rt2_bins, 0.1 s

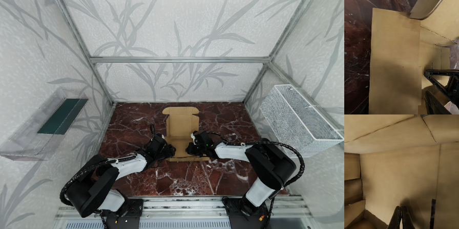R 297 -40 16, 28 54 -79, 2 -83 -56, 0. L 279 70 47, 47 -51 -72, 4 -81 59, 65. Camera -49 60 798, 64 0 -77, -1 -100 0

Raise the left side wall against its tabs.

0 128 128 128 127 129 128 255 128 127 128 128 128 128 62
